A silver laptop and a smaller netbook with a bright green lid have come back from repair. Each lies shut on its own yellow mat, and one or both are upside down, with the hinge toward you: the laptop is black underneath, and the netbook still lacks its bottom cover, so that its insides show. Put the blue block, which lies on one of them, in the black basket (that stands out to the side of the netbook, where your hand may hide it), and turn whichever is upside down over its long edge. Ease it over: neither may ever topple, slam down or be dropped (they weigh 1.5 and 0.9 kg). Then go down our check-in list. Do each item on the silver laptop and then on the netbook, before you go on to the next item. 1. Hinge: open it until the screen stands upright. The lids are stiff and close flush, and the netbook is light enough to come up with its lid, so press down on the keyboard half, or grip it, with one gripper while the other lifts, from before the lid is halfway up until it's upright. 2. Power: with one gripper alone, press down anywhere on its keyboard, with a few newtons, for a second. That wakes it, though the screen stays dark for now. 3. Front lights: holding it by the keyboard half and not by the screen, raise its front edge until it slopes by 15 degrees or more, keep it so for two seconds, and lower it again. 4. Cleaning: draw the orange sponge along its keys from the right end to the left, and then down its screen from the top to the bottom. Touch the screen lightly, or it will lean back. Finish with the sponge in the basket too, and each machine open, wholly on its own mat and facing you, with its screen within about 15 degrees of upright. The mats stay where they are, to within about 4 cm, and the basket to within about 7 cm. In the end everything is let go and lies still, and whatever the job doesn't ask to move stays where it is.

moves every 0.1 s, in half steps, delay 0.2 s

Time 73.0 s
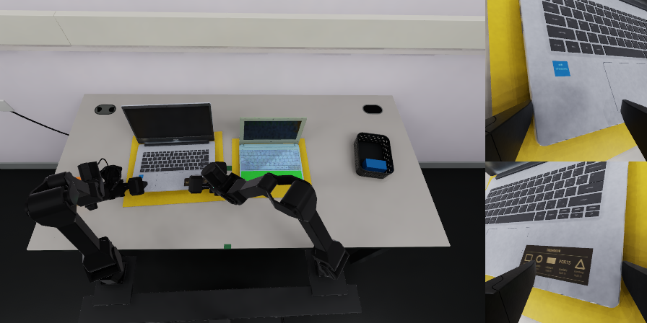C560 R471740367452568555587543523081 L408740361542571556589456490080

R484500491507496505500 L511510494505504497500
R484494491503494505500 L511502496
R486494493501494504500 L511500496
R500500498502500500500 L500500500500500500500
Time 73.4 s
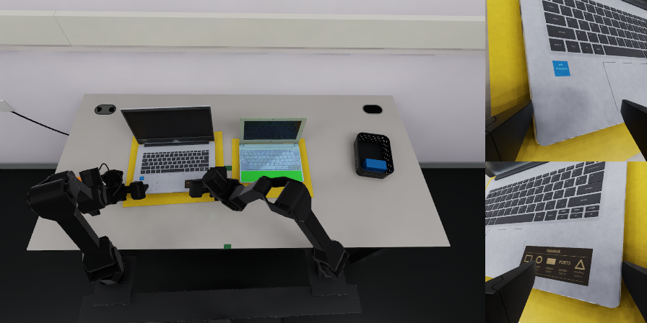C560 R471743367452566558587543524081 L408743361542569559589456488080

R513506505501506496500 L488504502499496506500
R517506503 L484504501
R521500502 L482500500
R518484500 L484478499
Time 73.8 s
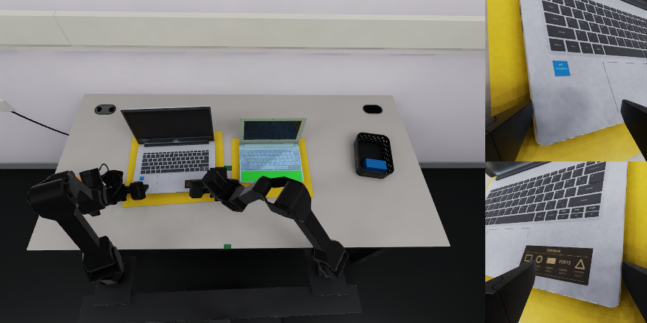C560 R471743366452566558587542524081 L408743361541570559590457489080

R510468500 L492458500
R527464503 L526460505
R549470502 L555470509
R583486506 L596484511502502498500
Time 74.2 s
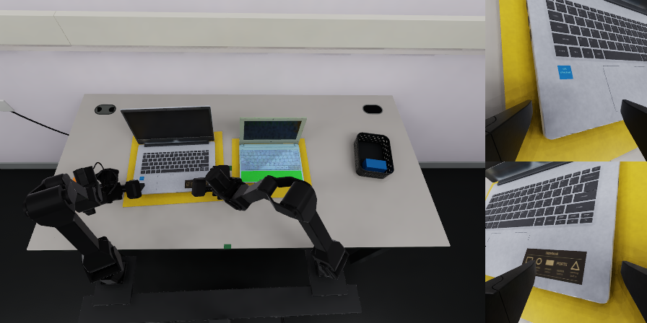C560 R475738367452565558587543524081 L407737361541570559590457488080

R600496508500500498500 L617492513
R613504512497500496500 L629496515504500499500
R615502512 L630496517
R617502511 L630496517504500499500
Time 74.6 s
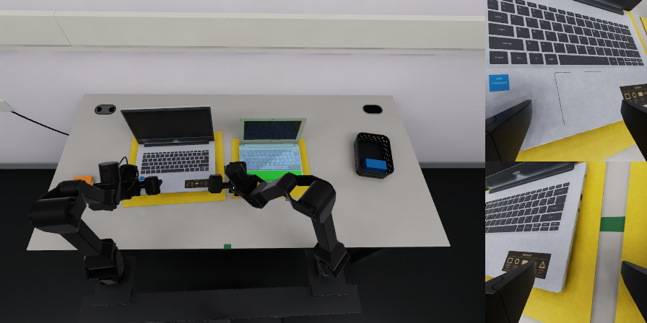C560 R494736369453566558588542523081 L429735364542569559589457487080

R617502511500500498500 L632496516
R617502511 L631496514504500497500
R616502509497500496500 L631496514
R616502509 L629496515
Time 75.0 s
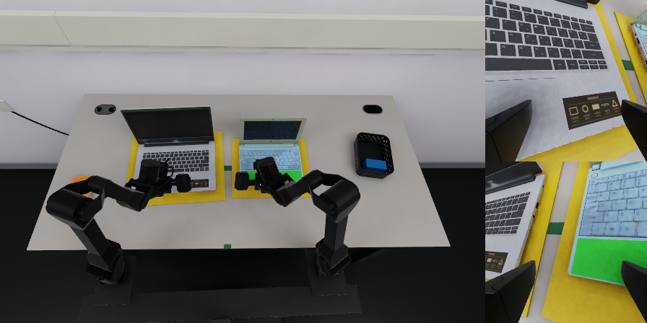C560 R517736371453567557588542522081 L455735367542568560589457486080

R616502509 L630496517502500498500
R616502509498500498500 L631496514
R614502510 L632494516504500499500
R602502510497500496500 L619496515
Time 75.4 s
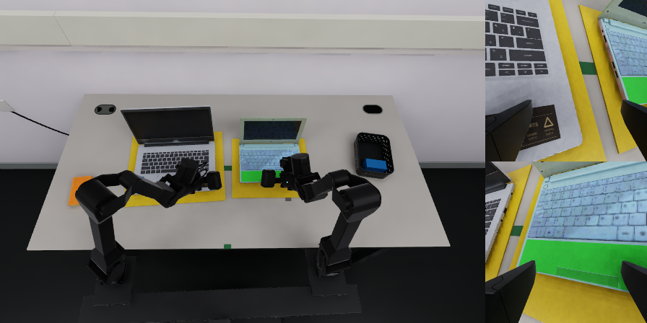C560 R540736373453568556588543521081 L481735370543567561589457485080

R589504508 L611500514502500500500
R566504505 L588502511
R552504504 L571502508502500498500
R533504503 L544502505
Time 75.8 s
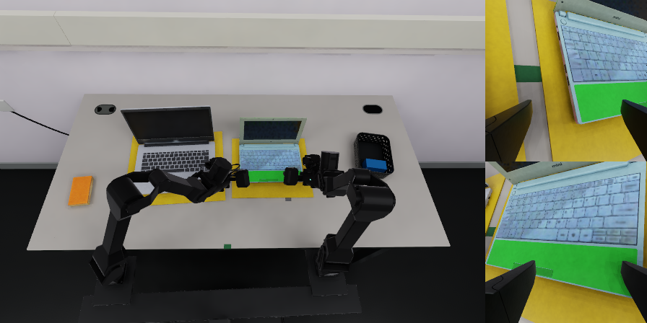C560 R558736375454569555588543520081 L503736373543566562589457484080

R521502502 L527502503
R508502500 L513500502
L502502502
L502500500
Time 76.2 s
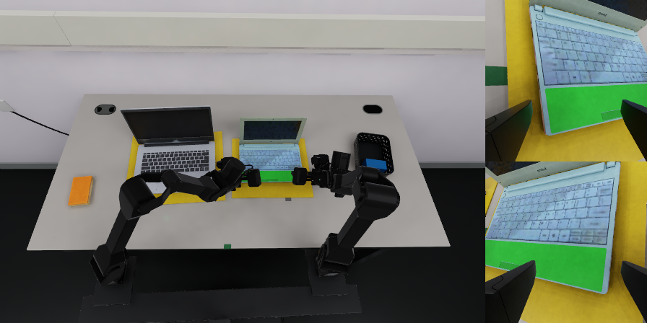C560 R562736375453569555588543520081 L509737373543565562589457484080

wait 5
R497518505 L503516505
R496532509 L506530511
R496526509 L506526507
R495516505 L507516503
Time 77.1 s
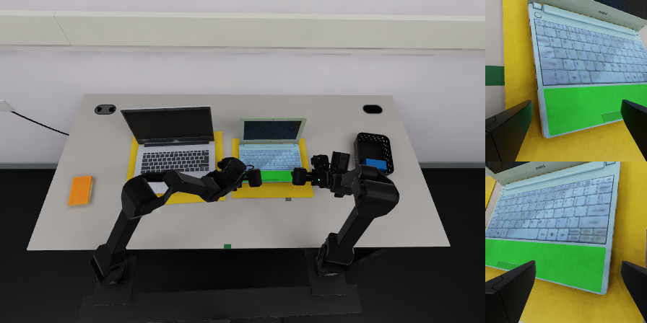C560 R561740376453569555588543521081 L510740374543565562589457484080

R491514504 L511512502
R488510502 L513508502
R490504500 L510504500
R491502498 L510498500
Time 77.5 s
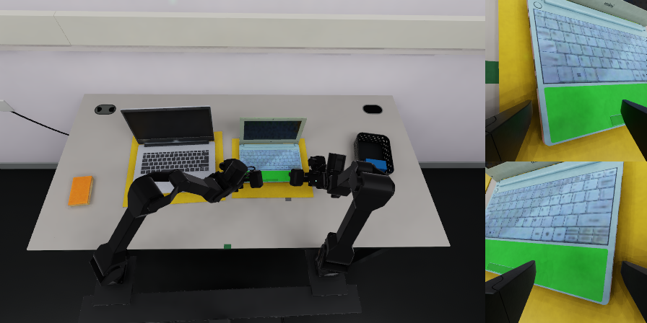C560 R560742377453569555588543521081 L512742375543565562589457484080

R491500496498498500500 L510498498
R491500496 L511496496500502498500
R491498498500498502500 L511494496501502496500
R494498499 L509494496
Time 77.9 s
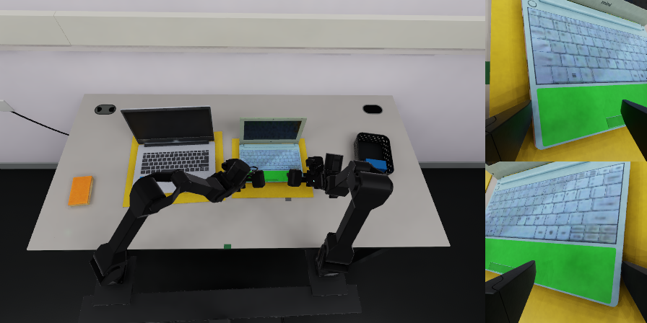C560 R559743376453570554588543521081 L513742375542566563589457484080

R491498498499496504500 L511494496499504496500
R489498494499494504500 L517490493499506494500
R489496496501496504500 L517490493499506496500
R489498496 L513490495
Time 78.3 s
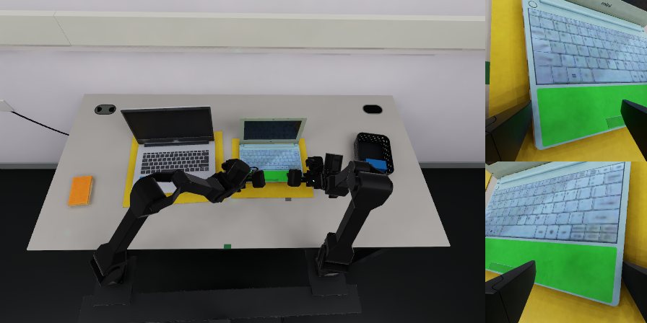C560 R559743376453570554588543521081 L513742375543565563589457484080

R489498496 L513492495
R491498496 L513492493
R491498498 L515490493501504496500
R489498496 L513492493
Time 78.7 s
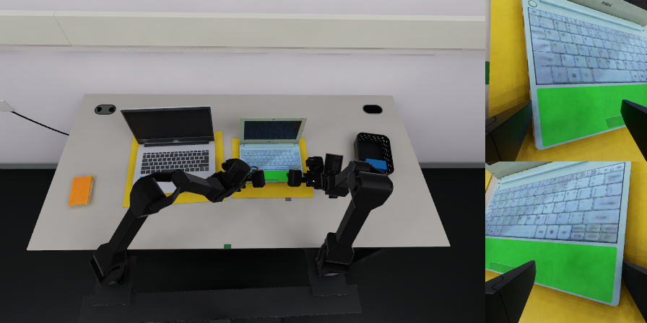C560 R559743376453569555588543521081 L513742375543566562589457484080

R489498496 L513492495
R491498498 L513494493
R491498496 L515492493
R491496496498496502500 L515486495
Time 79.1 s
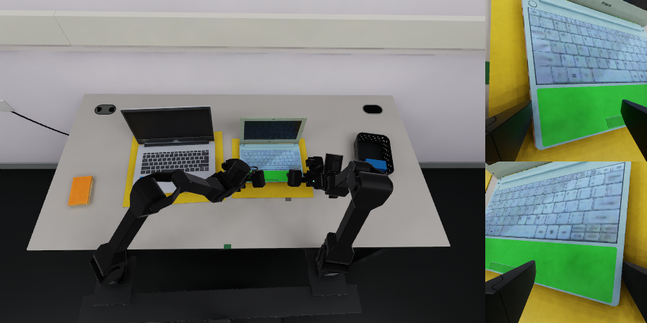C560 R559743376453569555588543521081 L513742375543565562589457484080

R491492498496496503500 L516482497497502495500
R490484500490496502500 L516474497491504496500
R489476504486498503500 L514466499487504495500
R489468508480498502500 L513458504481504496500
R489464508476496503500 L513454504474504495500
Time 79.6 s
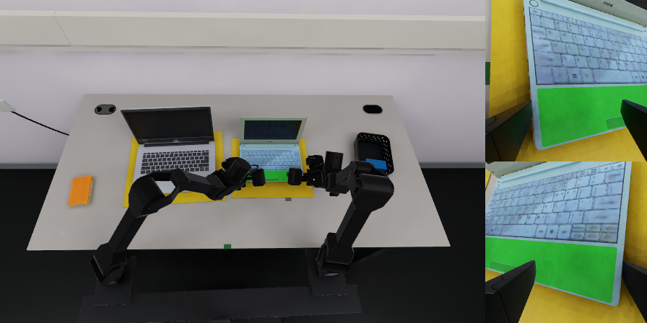C560 R559741376453573550588544518081 L513740376543569559589456487080

R490458512472496504500 L514450507473504495500
R488458513472498502500 L512452508473506495500
R490464512474498501500 L512456508474506495500
R490468512478498502500 L512462508476504495500
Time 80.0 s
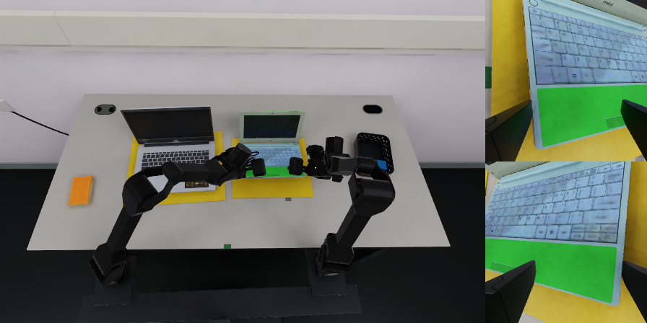C560 R559734379453581535588547510081 L513733378543579545589454496080

R489482508487498505500 L513474502487504496500
R490492502495498503500 L514484497497504496500
R489498498 L513490495
R490498500 L513488493
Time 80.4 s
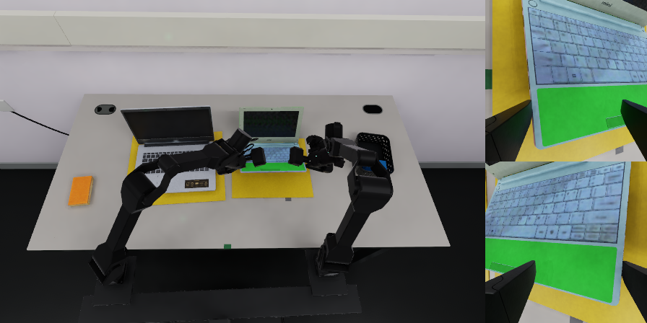C560 R558730381453584527588547504081 L513730380543583536588453501080

R489498498 L513488493
R491496498 L513490495
R491498498 L515488495
R489498498 L513490493
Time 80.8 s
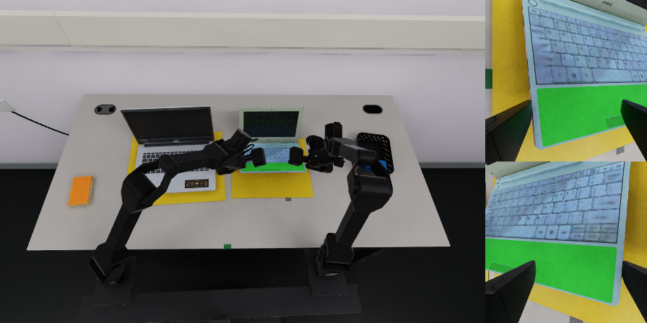C560 R558730381453584527588547504081 L513730380543583536588453501080

R489496498 L513488495
R491496498 L513490495
R491498498 L513488493
R489498498 L513488495
R489498498 L513490495
R491496498 L513490493
R491496498 L515488493
R489498498 L513488495
R489498498 L513488495
R489498498 L515488495
R491498498 L515490493
R489496498 L515488493
R489498498 L513488495
R489498498 L513488495
R489496498 L513488495
R489496498 L513488495
R492496500 L513488495
R491498498 L513488495
R489496498 L513488495
R489496498 L513488495
R491506494507498503500 L514496491507502494500
R492514489515498503500 L514504487515502495500
R491522486521498504500 L515512483522502496500
R491524486523496503500 L515516483524504497500
R491526486525496503500 L515516483526504497500
R491526487525498503500 L515518485525502495500
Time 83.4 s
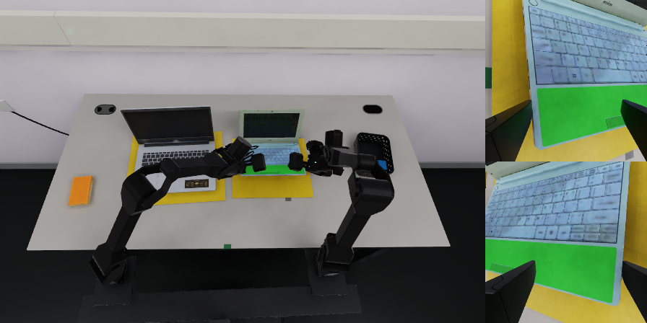C560 R559735379453580537588547510081 L513734377543578546589454495080

R491526487523498503500 L514516487524502495500
R492522489521496504500 L514514489522502496500
R490516492517496503500 L516508491518504496500
R491514494513496504500 L514506491513504495500
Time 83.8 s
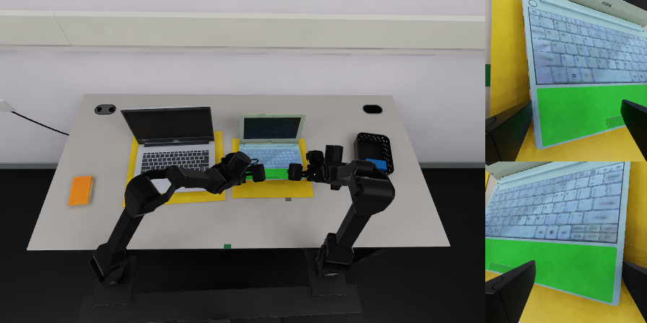C560 R559740377453573550588545517081 L513740376543569558589455488080

R491510494507496503500 L514500491507504496500
R491506496505496503500 L513500491505502497500
R491504496 L513496493
R491502494 L513494493
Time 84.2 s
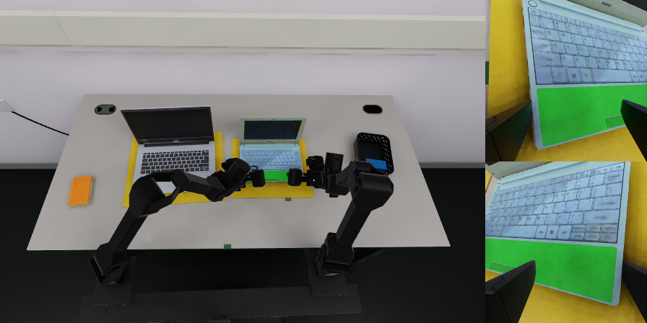C560 R559743376453570554588543520081 L513742375543566562589457485080

R500502498500500500500 L500500498500502500500
R509502502499504496500 L488508500501498504500
R515502501 L484504501
R520502500 L480502500
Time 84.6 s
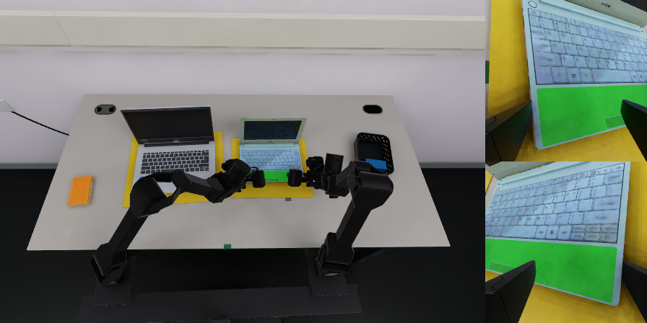C560 R559743376453569555588543521081 L513742375543565563589456484080

R516482501 L484480499
R508462500 L489458498
R505438493 L460446492501498504500
R505426485 L426448486500496508500
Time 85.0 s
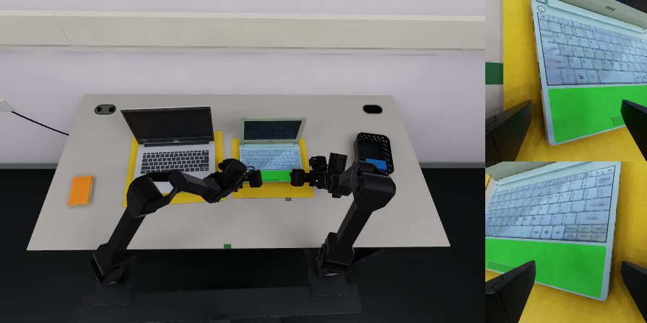C560 R561740376453570554588543521081 L510738375543565563589457485080

R503432483 L391468483500494510500
R501442484 L376484482502494510500
R502460487 L367498480502494510500
R502474491 L369502479502494512500
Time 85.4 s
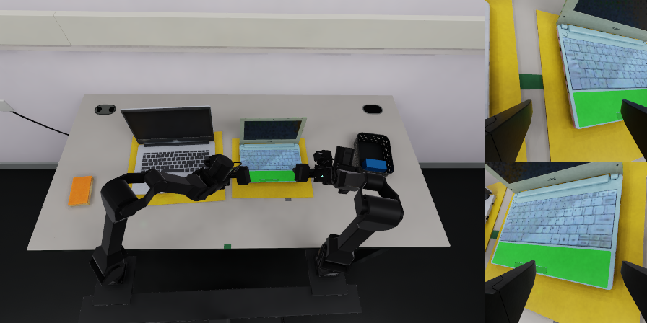C560 R562726374453570554588543521081 L491731372537567565592462488080

R501490496 L369502477502492512500
R500496500 L369504477502492512500
L367502480502494510500
L367502480502494510500
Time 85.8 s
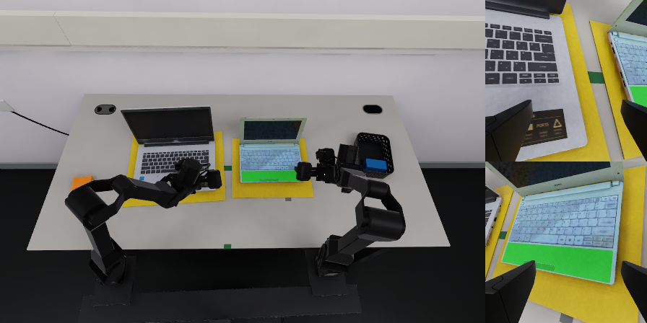C560 R562723373453570554588543521081 L465730368527568568595469493080

L367502480500494510500
L369502479502492512500
L367502480502492512500
L369502477502494512500
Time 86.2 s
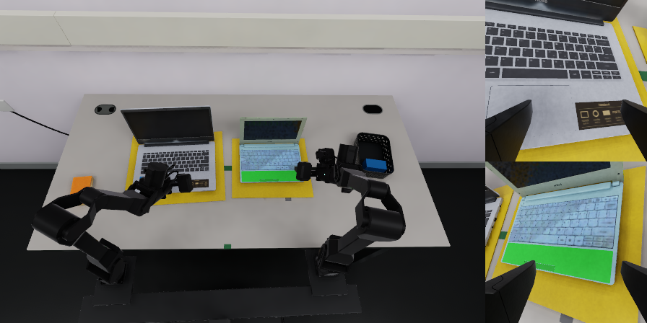C560 R562723373453569554588543521081 L438730364519569570597476497080

L367502478500494512500
L369502479502494512500
L369502479502494510500
L369500477502494510500
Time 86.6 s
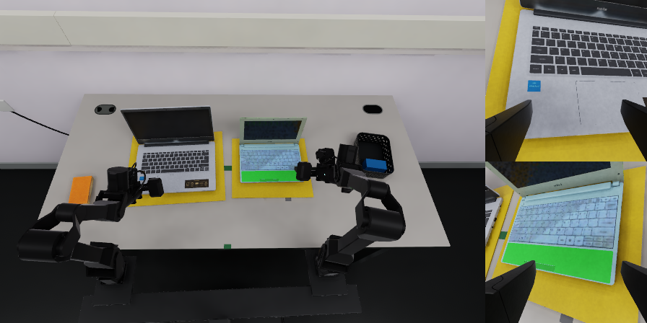C560 R562723373453569554588543521081 L411730360510569571599483502080

L369498479502494510500
L369498479502494512500
L369500479502494512500
L369502479502494510500
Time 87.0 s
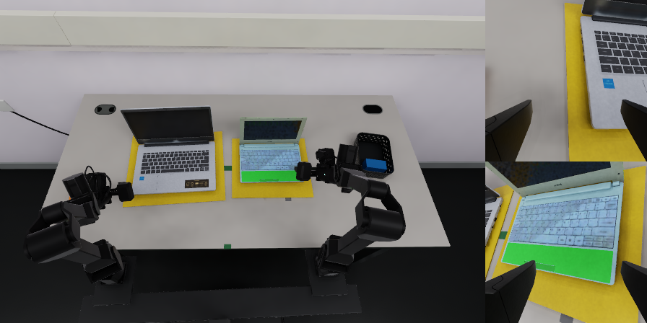C560 R562723373453569554588543521081 L385730356502568573599489507080

L382516483502494510500
L397532484502494510500
L424540489502496508500
L443540491501496506500
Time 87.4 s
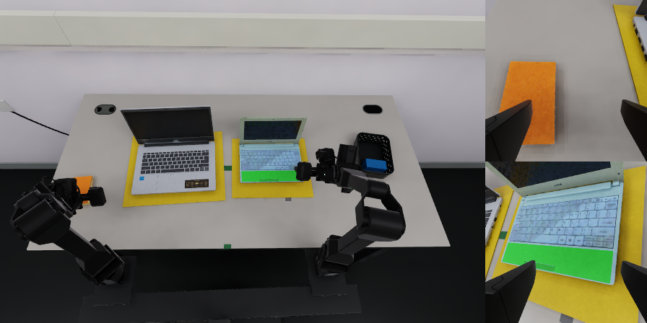C560 R562723373453569554588543521081 L361734352495567574599496511080

L469530496
L479520498501500504500
L492510500
hold
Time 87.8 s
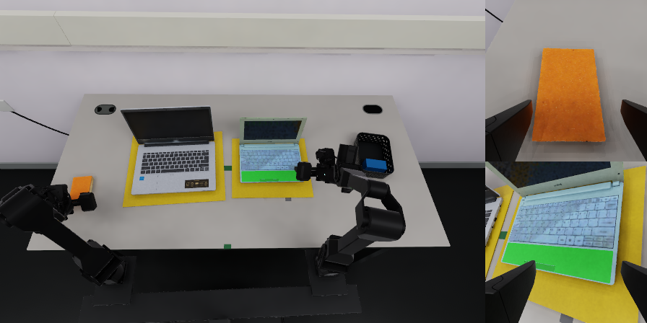C560 R562723373453569554588543521081 L353740351491567574599499513080

hold
hold
L498514509
L493532516
L495534515
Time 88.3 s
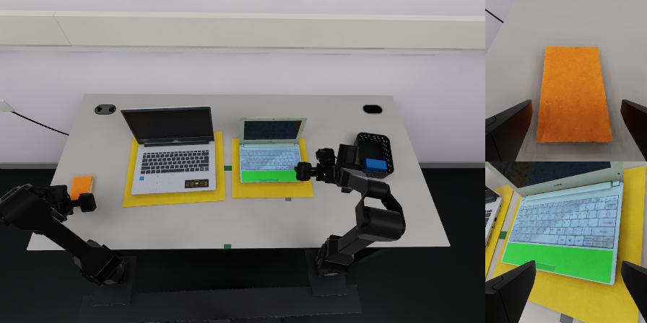C560 R562723373453569554588543521081 L353741351491567574599499513080

L498528509
L499516504500498500460
L498504502500498500460
L498500500500498500472
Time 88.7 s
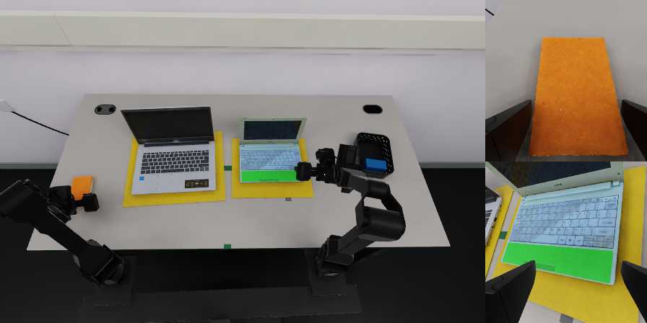C560 R562723373453569554588543521081 L352747353491567574599499513069

L500500500500500500484
L500500500500500500485
L500500500500500500484
L502474498
L501450494
L502450491
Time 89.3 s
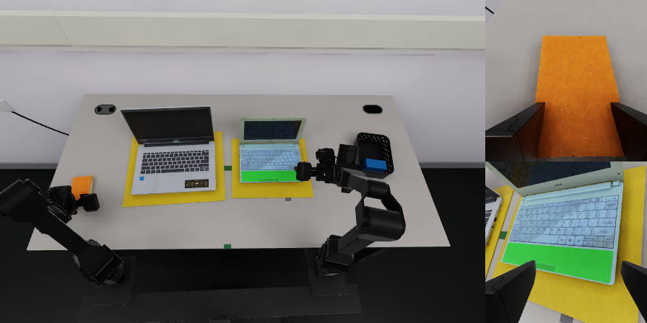C560 R562723373453569554588543521081 L352745353490567574599499514056

L501460494
L501478496
L500492500
hold
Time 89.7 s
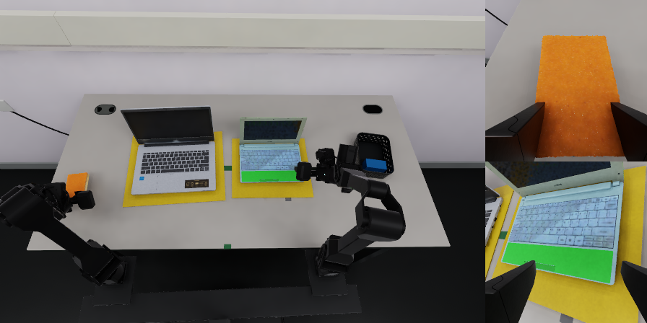C560 R562723373453569554588543521081 L352737352490567574599499514056

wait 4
L519488504
L538476509498500500490
L575468518496502499490
L600464523
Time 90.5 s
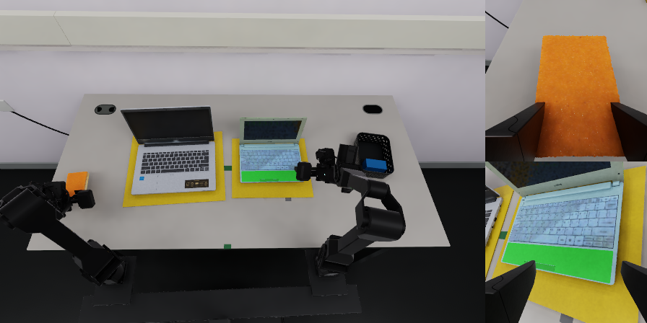C560 R562723373453569554588543521081 L355735353490567574599500513056

L624478528495502497490
L633494530
L639502531496500499490
L637502532496500499490
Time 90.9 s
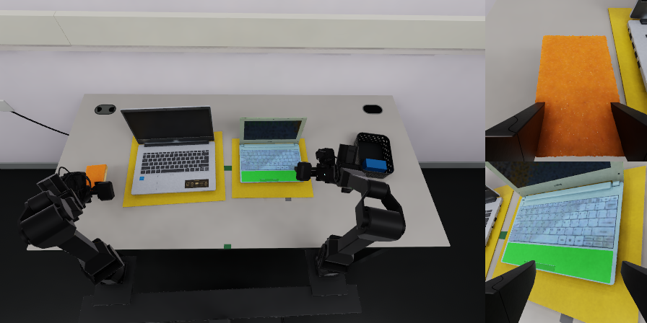C560 R562723373453569554588543521081 L378730359493569572599499511056

L637500532493502497490
L637500532494502499490
L637498534496500499490
L637500532496500499490
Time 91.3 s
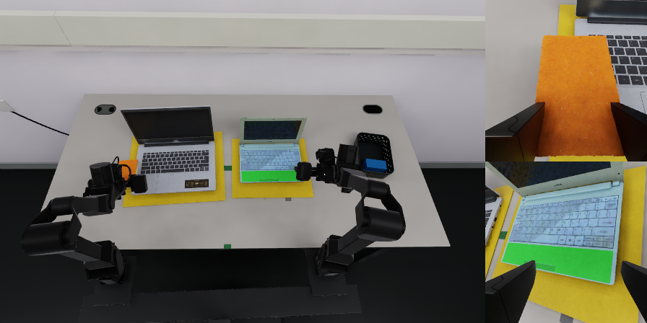C560 R562723373453569554588543521081 L406730365494572569600499510056

L637498532496500499490
L639498531496502499490
L637498532496502499490
L635500530494500499490
